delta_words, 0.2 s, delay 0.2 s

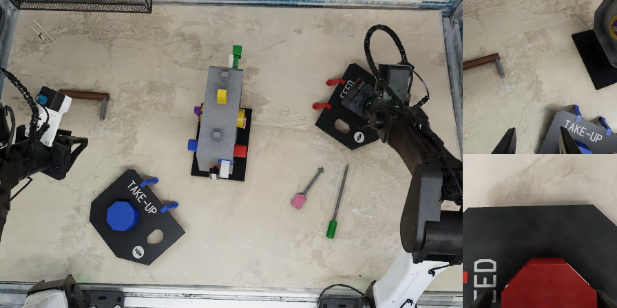R 325 962 432, 6 85 53, 83 25 -50, 85. L -289 790 277, 37 75 55, 89 -12 -43, 33. Camera 1002, 1 95 30, 100 -1 0

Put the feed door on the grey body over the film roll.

R right 5 down 3 away 2 tipaway 0 open 1 L close 1
